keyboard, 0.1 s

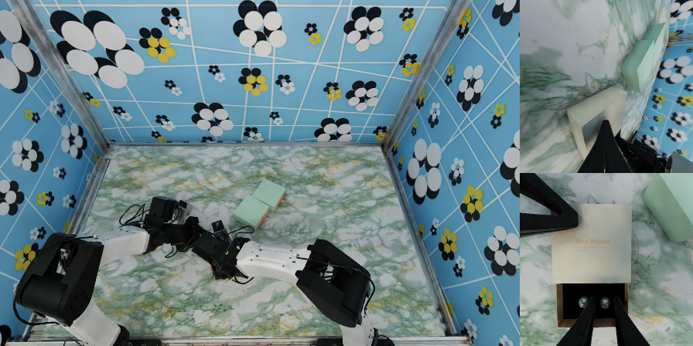R -86 869 326, -12 92 38, 94 -2 34, 25. L -158 858 405, 70 66 28, 63 -75 21, 0. Camera 905, 1 80 61, 100 -1 0

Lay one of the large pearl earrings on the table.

R> x1
